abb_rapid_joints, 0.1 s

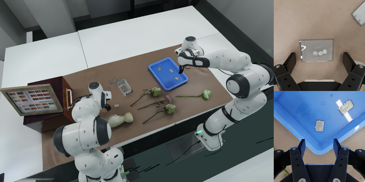R joints 7 -2 -6 -128 -3 125 -53, 515 -396 130, -2 -4 -100, 84 -55 1, 58. L joints 9 2 -24 -143 1 145 44, 461 325 9, -1 0 -100, -82 -57 1, 87. Camera -121 250 1150, 48 -18 -86, -35 -94 0
T_ROB_R: MoveAbsJ [7.4,-2.2,-5.8,-127.9,-2.8,125.4,-52.6], vmax, fine, tool0;
T_ROB_R: g_MoveTo 58.3;
T_ROB_L: MoveAbsJ [9.0,1.7,-24.2,-142.8,0.5,145.0,44.1], vmax, fine, tool0;
T_ROB_L: g_MoveTo 86.9;

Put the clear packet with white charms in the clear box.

T_ROB_R: MoveAbsJ [7.3,-3.0,-6.0,-128.0,-0.5,125.2,-54.3], vmax, fine, tool0;
T_ROB_R: g_MoveTo 57.8;
T_ROB_L: MoveAbsJ [8.1,3.8,-23.7,-140.6,2.0,144.7,42.9], vmax, fine, tool0;
T_ROB_L: g_MoveTo 87.1;
